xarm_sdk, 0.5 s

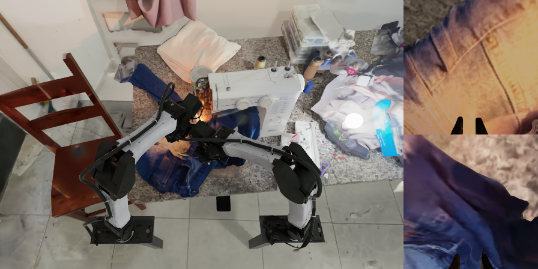R 277 1 53, 23 14 -96, 31 -95 -6, 18. L 346 122 106, 27 14 -95, 43 -90 -1, 10. Camera -106 20 966, 46 0 -89, -1 -100 -1
right.set_servo_cartesian([277.5, 1.1, 52.9, -176.3, -15.1, 17.3])
right.set_gripper_position(163)
left.set_servo_cartesian([345.6, 122.0, 105.9, -179.2, -17.6, 25.3])
left.set_gripper_position(91)

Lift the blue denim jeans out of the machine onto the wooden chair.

right.set_servo_cartesian([198.3, 12.9, 100.8, -174.3, -16.8, 12.9])
right.set_gripper_position(0)
left.set_servo_cartesian([279.8, 125.9, 157.3, -179.4, -19.5, 19.2])
left.set_gripper_position(0)
